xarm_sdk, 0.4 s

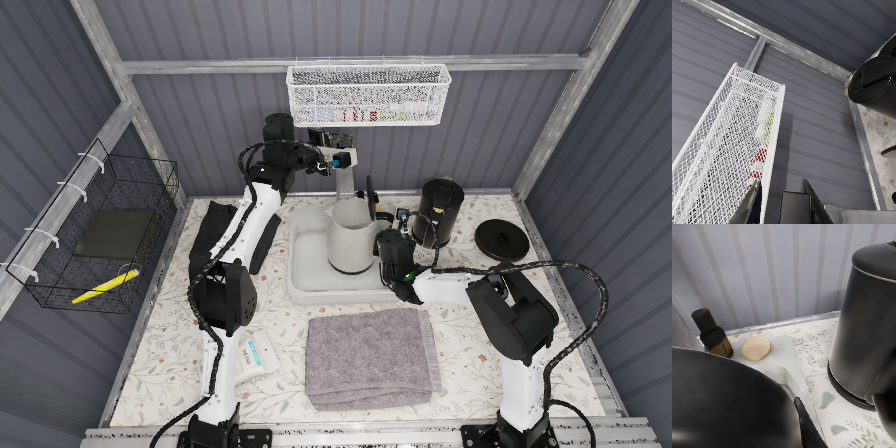R 493 -101 125, 95 -13 -28, -16 -98 -8, 15. L 554 21 372, 44 -89 -8, -40 -12 -91, 29. Camera -124 64 888, 64 -1 -77, -2 -100 -1
right.set_servo_cartesian([492.5, -100.7, 125.4, -163.8, -72.9, -24.9])
right.set_gripper_position(134)
left.set_servo_cartesian([553.9, 21.1, 371.7, -94.8, -24.0, -151.7])
left.set_gripper_position(262)

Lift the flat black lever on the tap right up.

right.set_servo_cartesian([492.4, -100.7, 125.4, -163.7, -73.0, -25.0])
right.set_gripper_position(0)
left.set_servo_cartesian([558.6, 23.7, 394.2, -91.2, -21.3, -149.9])
left.set_gripper_position(257)
